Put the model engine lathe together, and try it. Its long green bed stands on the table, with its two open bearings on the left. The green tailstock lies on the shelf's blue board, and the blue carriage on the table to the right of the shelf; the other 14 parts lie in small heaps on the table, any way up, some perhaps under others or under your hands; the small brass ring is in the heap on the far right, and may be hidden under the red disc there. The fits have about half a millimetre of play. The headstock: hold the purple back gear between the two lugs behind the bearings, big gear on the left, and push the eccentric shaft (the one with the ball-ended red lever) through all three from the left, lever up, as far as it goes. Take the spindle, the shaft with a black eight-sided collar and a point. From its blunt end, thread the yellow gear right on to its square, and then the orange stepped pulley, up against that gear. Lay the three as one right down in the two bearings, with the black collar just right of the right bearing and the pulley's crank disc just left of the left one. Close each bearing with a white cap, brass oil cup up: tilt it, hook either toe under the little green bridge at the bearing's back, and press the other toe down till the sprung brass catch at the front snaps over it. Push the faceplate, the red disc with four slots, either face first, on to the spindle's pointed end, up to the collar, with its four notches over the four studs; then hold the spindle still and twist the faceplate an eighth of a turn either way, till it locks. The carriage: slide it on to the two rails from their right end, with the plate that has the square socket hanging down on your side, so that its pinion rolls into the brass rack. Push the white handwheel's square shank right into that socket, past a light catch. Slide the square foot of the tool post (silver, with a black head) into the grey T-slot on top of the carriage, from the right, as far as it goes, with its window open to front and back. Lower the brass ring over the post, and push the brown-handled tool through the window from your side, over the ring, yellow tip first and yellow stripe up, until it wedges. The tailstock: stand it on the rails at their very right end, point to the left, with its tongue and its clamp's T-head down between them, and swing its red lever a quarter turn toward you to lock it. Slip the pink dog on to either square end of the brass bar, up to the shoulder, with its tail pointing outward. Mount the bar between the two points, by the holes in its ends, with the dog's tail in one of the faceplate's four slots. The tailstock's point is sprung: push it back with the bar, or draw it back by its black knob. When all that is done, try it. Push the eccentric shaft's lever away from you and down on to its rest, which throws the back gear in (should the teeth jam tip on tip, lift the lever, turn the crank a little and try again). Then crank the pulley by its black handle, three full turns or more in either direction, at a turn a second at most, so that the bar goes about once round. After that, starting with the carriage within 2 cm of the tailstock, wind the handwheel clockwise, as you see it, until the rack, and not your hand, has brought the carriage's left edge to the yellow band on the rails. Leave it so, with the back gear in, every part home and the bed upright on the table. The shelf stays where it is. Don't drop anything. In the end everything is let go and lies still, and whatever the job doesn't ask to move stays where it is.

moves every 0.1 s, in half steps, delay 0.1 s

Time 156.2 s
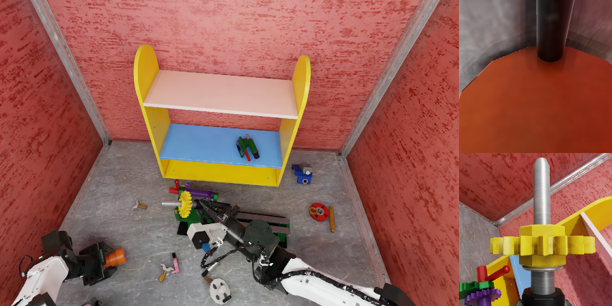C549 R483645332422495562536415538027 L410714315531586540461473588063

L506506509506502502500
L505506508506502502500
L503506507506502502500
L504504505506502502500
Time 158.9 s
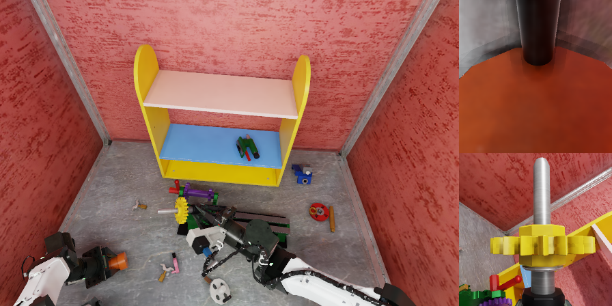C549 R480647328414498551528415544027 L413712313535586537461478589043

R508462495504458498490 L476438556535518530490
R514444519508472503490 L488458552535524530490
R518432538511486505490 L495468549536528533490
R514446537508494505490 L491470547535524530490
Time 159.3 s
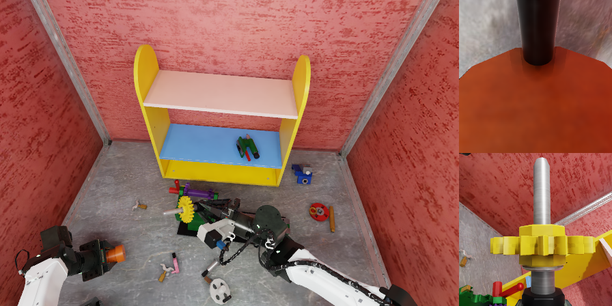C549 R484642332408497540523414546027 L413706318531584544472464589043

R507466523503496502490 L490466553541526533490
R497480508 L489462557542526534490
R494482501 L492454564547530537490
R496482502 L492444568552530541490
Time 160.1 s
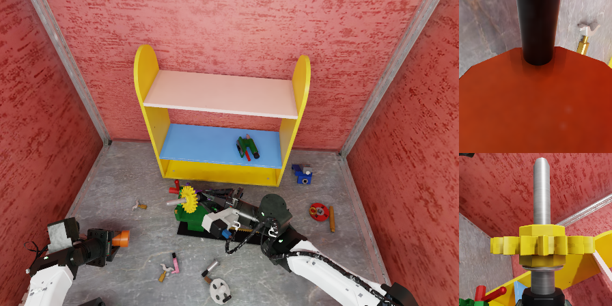C549 R485638334408495538523414545027 L415697329528575561505436577043

L496390576567524543490
R501504503 L499380575570522543490
L503368573573522542490
L504358571577522542490
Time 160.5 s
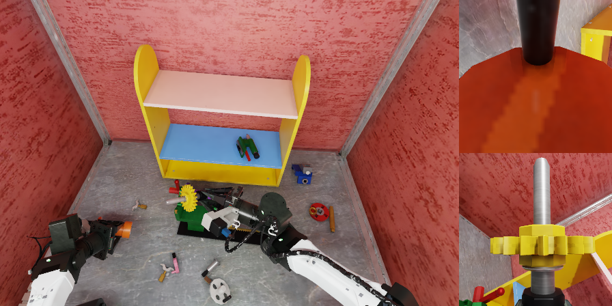C549 R485638335408495538523414545027 L418689335528564571525423559043

L507346566580520542490
L501364558568514534490
L506356554570514535490
L509346549574514536490
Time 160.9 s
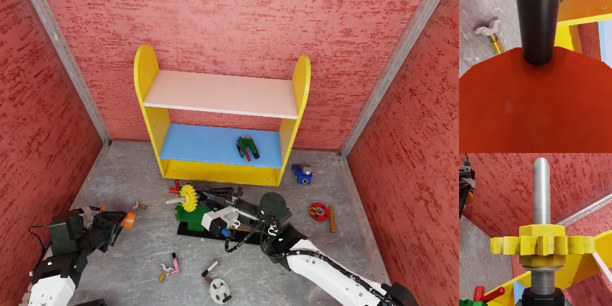C549 R485638335408495538523414545027 L421680339530554579538417542043

L506360542568510532490
L510346540573512530490
L513336535578512531490
L510350533570508528490
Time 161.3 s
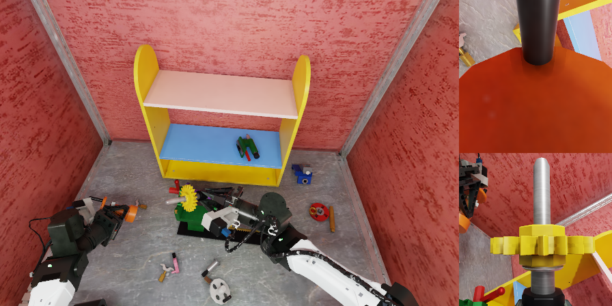C549 R485638335408495538523414545027 L424673342532544584548416526043

L516336527576510530490
L505354525568506524490
L500368522561502520490
L506354516567504522490
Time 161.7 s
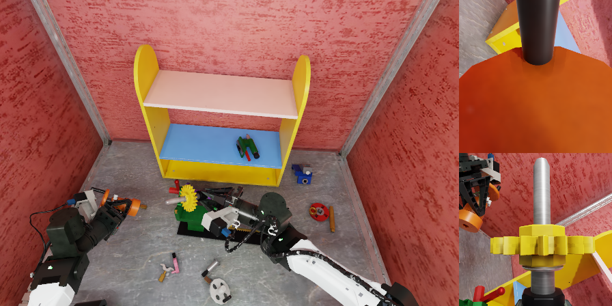C549 R485638335408495538523414545027 L426666343535535587554417512043

L519334507576508525490
L516340508573506523490
L506354509565502518490
L495374511555498514490
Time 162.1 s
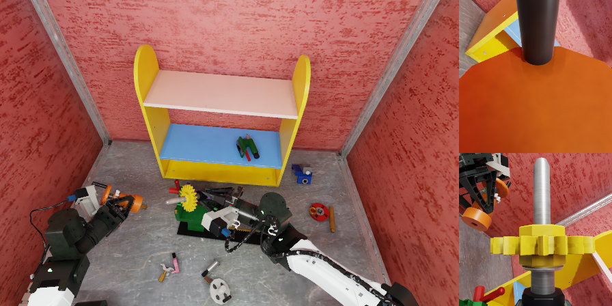C549 R485638335408495538523414545027 L430660343538527588559419500043

L506360502563500517490
L518336495577506521490
L516338494574504519490
L505352496567500514490
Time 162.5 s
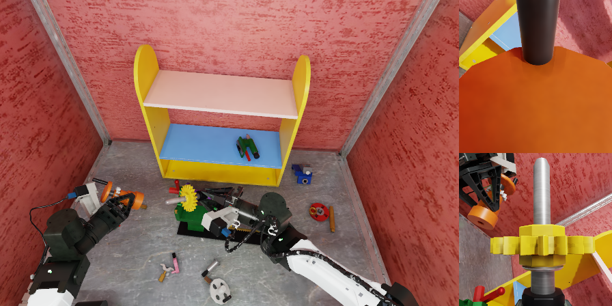C549 R485638335408495538523414545027 L432654343541520589562422488043

L499370497557498511490
L509356487567500514490
L521334475579504517490
L518338476576504515490
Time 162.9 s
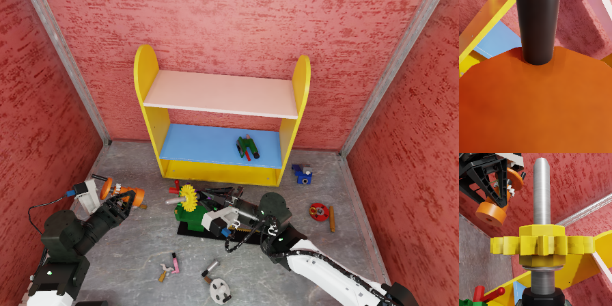C549 R485638335408495538523414545027 L435650343544513589564426480043

L505354482568498513490
L494374487557494508490
L507358474567498510490
L519336460580504513490
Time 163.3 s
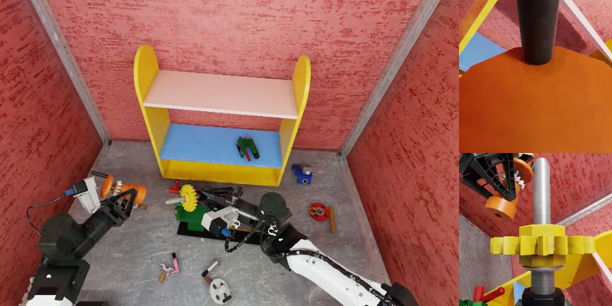C549 R485638335408495538523414545027 L436644342545506589566431471043

L516342460576502511490
L504356467568498508490
L497376472557496503490
L505366458567498507490
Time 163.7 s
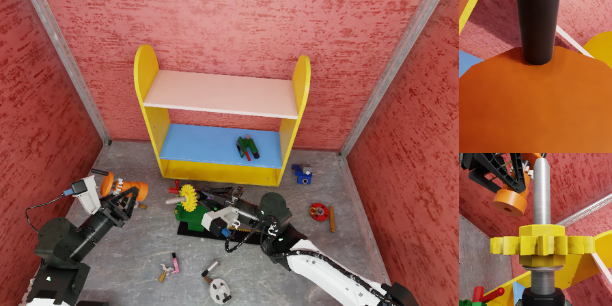C549 R485638335408495538523414545027 L439637340549496587567438459043

L517346440580502509490
L515354443576502508490
L514352430582502505490
L513354420587502506490
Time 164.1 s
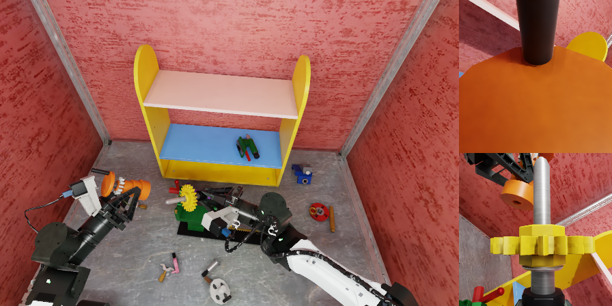C549 R485638335408495538523414545027 L443630336554485583567448447043

L510370428577500502490
L508380422579500503490
L506386413580498501490
L508390403587498501490
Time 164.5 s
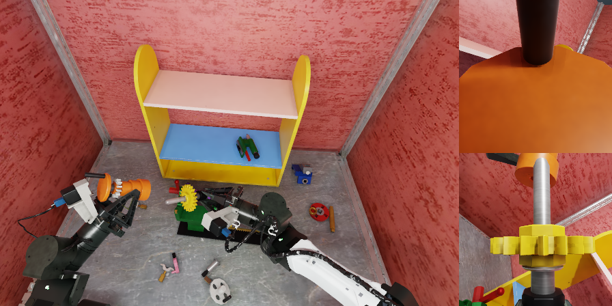C549 R485638335408495538523414545027 L448621329559470575565464433043

L509390394593498500490
L514412404590498501490
L521432416585498500490
L508438432571494496490
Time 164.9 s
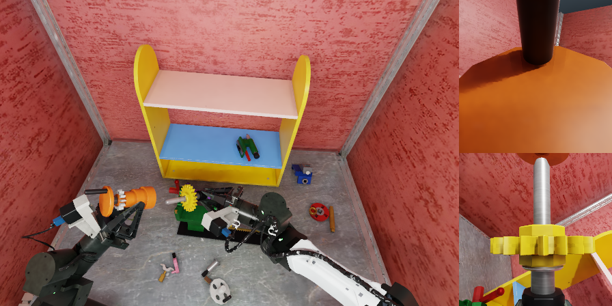C549 R485638335408495538523414545027 L455618319568456559560488421043

L500450455553492491490
L490452467539490487490
L491458473530494486490
L491464477525494487490
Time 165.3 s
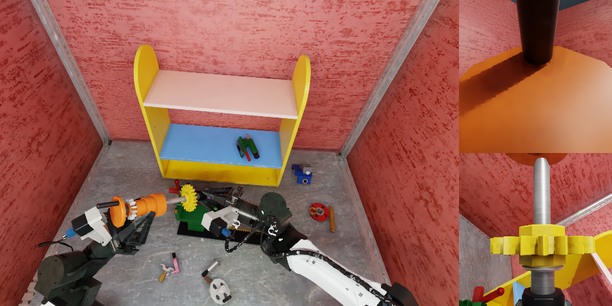C549 R485638335408495538523414545027 L460620317572454552558497418043

L487462480523494486490
L487460480523494486490
L487462480521496485490
L487466482520496487490
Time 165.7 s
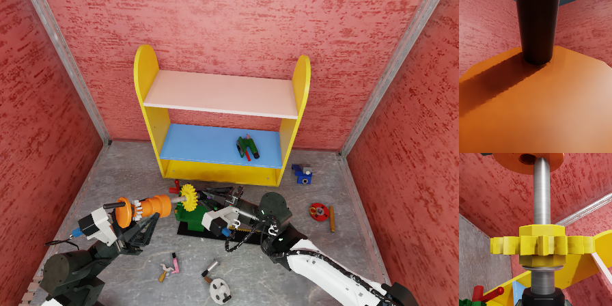C549 R485638335408495538523414545027 L461621318572455552557498418043

L489470484518496487490
L494474484516498489490
L492474483516498489490
L489474484516498489490
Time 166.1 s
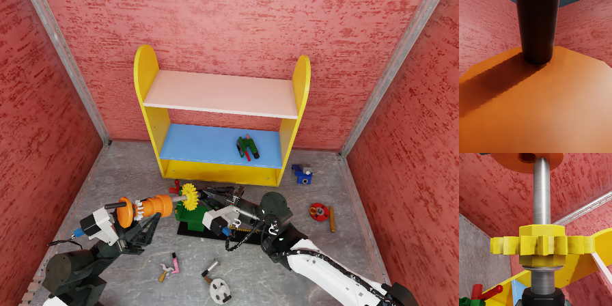C549 R486638336408495539524414545027 L462621318572454551557498418043

L489474484516496489490
L489474484514496490490
L489474484514496490490
L487474482514498490490
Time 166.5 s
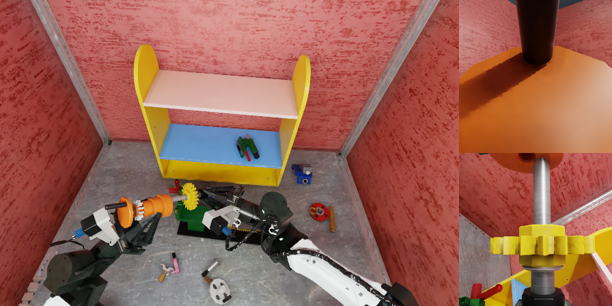C549 R486638336408495539524414545027 L462621318572453551557498418043

L486474484514498493490
L488474485513498491490
L488472485513498491490
L489474488512498493490
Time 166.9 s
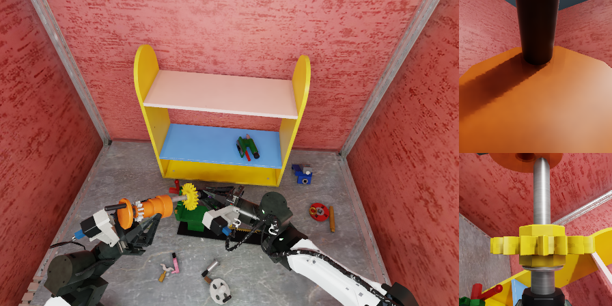C549 R485638336408495539524414545027 L462621317571451550557498418043

L490476489509498494490
L493484493508498495490
L495490497
L497496501
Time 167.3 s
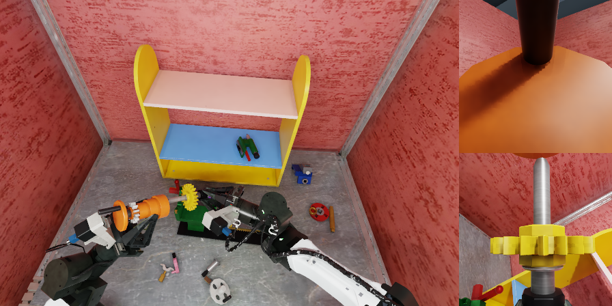C549 R485638335408495539524414545027 L461618315570447548557501418043

L500500504
L501502506
L501504506
L501502506
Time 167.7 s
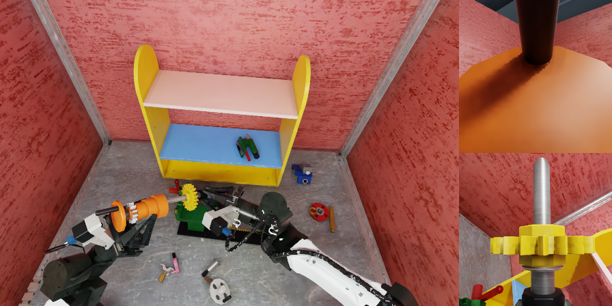C549 R485638335408495539524414545027 L461618316569446548558501418043

L502502504
hold
hold
hold
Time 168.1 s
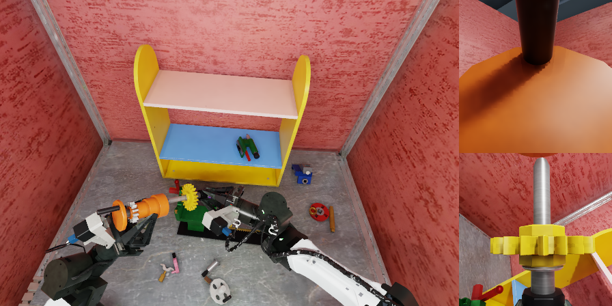C549 R485638335408495539524414545027 L461618316569447549558501418043

L500502504
L500504507498502499490
L503506509498504499490
L503504507501506498490
L500500500501508498490
L500498493504508498490
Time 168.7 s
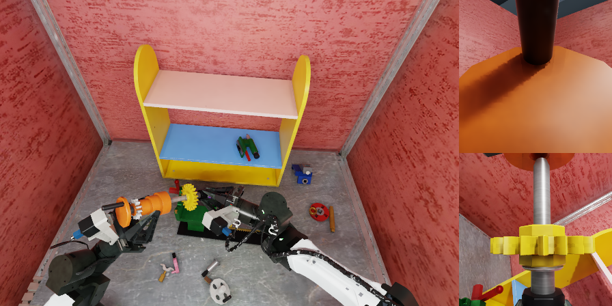C549 R485638335408495539524414545027 L461620319570448550558500419043

L500494486504508498490
L501496487504508498490
L502500489501506498490
L501500491
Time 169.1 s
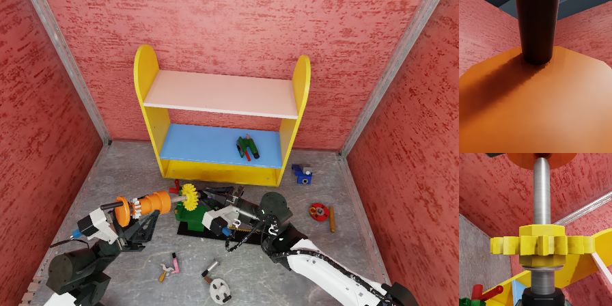C549 R485638335408495539524414545027 L461619318570447548557501418043

L502502494
L500504496
L501504498
hold
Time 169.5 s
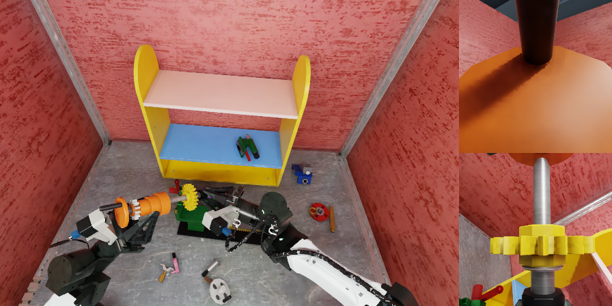C549 R485638335408495539524414545027 L461619317570447547555500417043

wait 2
L500502504
L499502509
L499502509
L502504508
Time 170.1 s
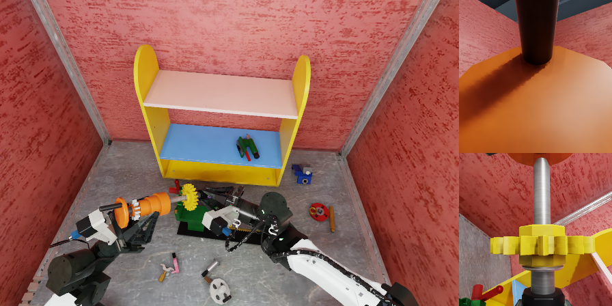C549 R485638335408495539524414545027 L461619318570446547556500417043

hold
hold
hold
hold
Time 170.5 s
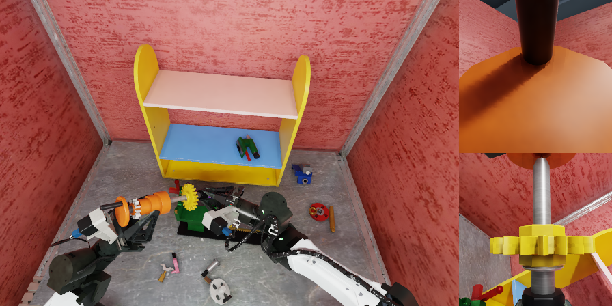C549 R485638335408495539524414545027 L461619318570446547556500417043

hold
hold
hold
hold
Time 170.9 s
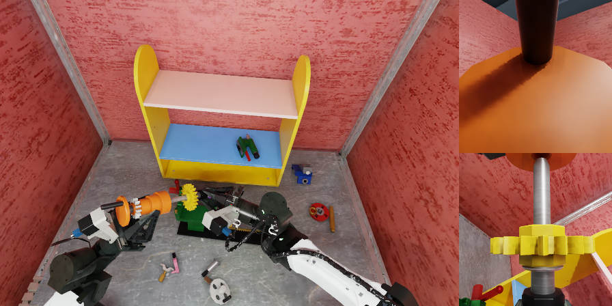C549 R485638335408495539524414545027 L462619319570447547556500417043

hold
L500500500500502500490
hold
L504502500
L507504504
L508504505
L510504506
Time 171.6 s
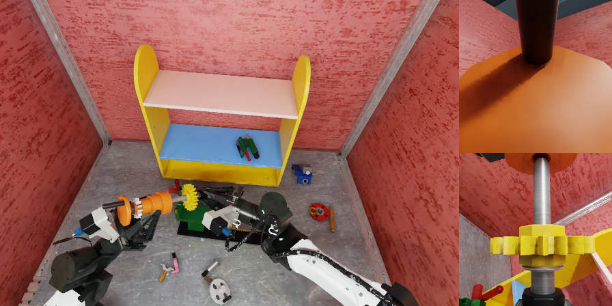C549 R485638335408495539524414545027 L462620320571447547555500416043

L511504505
L513504506
L513504506
L513502506
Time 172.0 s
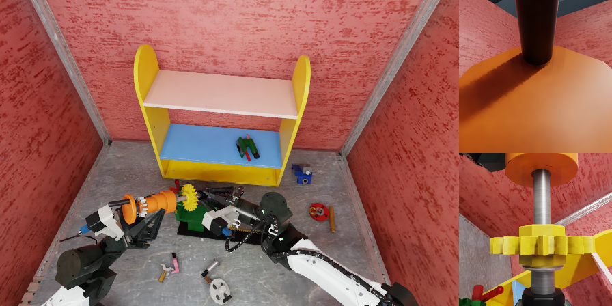C549 R485638335408495538523414545027 L465622321571448547554499416043

L511502505
L512504508
L507502504
hold
